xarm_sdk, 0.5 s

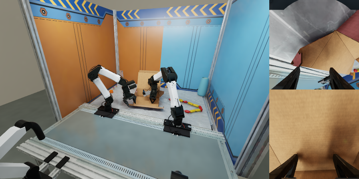R 307 -45 17, 2 3 -100, 99 12 2, 80. L 103 112 50, 6 -33 -94, 77 -58 26, 68. Camera -828 -270 634, 86 33 -39, 36 -93 0
right.set_servo_cartesian([307.0, -45.1, 16.6, 178.8, -1.8, 96.9])
right.set_gripper_position(726)
left.set_servo_cartesian([103.0, 112.1, 50.1, 164.8, 12.7, 49.6])
left.set_gripper_position(616)

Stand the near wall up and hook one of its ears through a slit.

right.set_servo_cartesian([305.4, -49.4, -13.7, 180.0, -0.1, 97.3])
right.set_gripper_position(727)
left.set_servo_cartesian([138.4, 111.2, 49.9, 164.4, 11.8, 49.5])
left.set_gripper_position(612)
